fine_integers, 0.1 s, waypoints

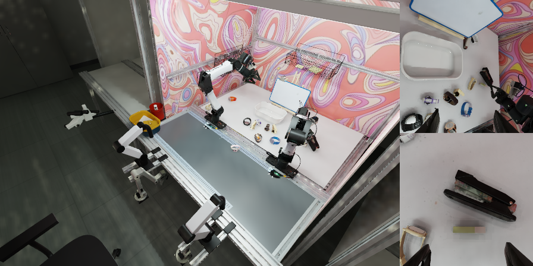R 281 -286 110, 62 -23 -75, -33 -94 1, 73. L 273 172 332, 58 -57 -58, 3 -70 71, 53. Camera -926 -566 1037, 49 56 -67, 75 -66 0
28103,-28611,11043,27827,-4720,10548,7288,27336,17245,33204,22623,3433,7134,5310

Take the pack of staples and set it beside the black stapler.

28136,-28756,11166,27602,-4802,10657,7362,27331,17233,33193,22623,3455,7147,5396
